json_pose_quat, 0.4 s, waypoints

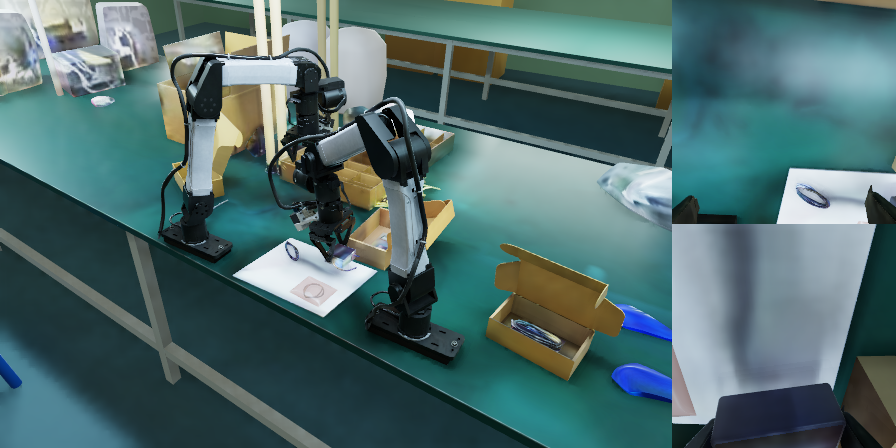R 110 -51 60, 1 -13 -99, 100 1 1, 63. L 278 138 176, 4 1 -100, 5 -100 -1, 91. Camera -732 -579 785, 71 44 -55, 53 -85 0
{"right": {"position": [0.110, -0.051, 0.060], "rotation": [0.051, 0.702, 0.709, -0.043], "gripper": 0.063}, "left": {"position": [0.278, 0.138, 0.176], "rotation": [0.004, -1.000, -0.024, -0.019], "gripper": 0.091}}

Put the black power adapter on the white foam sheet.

{"right": {"position": [0.106, -0.047, 0.044], "rotation": [0.048, 0.708, 0.704, -0.039], "gripper": 0.058}, "left": {"position": [0.278, 0.137, 0.176], "rotation": [0.003, -1.000, -0.022, -0.021], "gripper": 0.092}}
